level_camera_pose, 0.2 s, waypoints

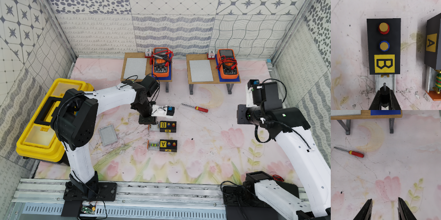R 284 650 391, 2 81 58, 100 -1 -3, 36. L -62 805 441, 29 96 -2, -7 0 -100, 11. Camera 863, -1 85 53, 100 2 0
R571663348502581558600499497036 L484701360529596498493500400011

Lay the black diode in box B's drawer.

L484705361529596498495500400000
